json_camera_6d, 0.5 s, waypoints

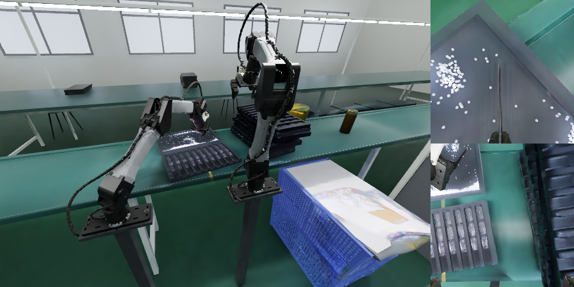R 129 -215 785, -14 55 82, 96 -12 25, 93. L -68 -69 1054, 21 46 86, 94 14 -31, 3. Camera 509, 0 -87 -50
{"right": {"position": [0.129, -0.215, 0.785], "rotation": [-0.236, -0.825, 0.513, 0.961, -0.121, 0.247], "gripper": 0.093}, "left": {"position": [-0.068, -0.069, 1.054], "rotation": [0.259, -0.876, 0.406, 0.942, 0.137, -0.307], "gripper": 0.003}}

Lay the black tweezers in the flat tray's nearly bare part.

{"right": {"position": [0.129, -0.215, 0.785], "rotation": [-0.236, -0.825, 0.513, 0.961, -0.121, 0.247], "gripper": 0.093}, "left": {"position": [-0.074, -0.053, 1.065], "rotation": [0.264, -0.864, 0.429, 0.949, 0.153, -0.274], "gripper": 0.000}}
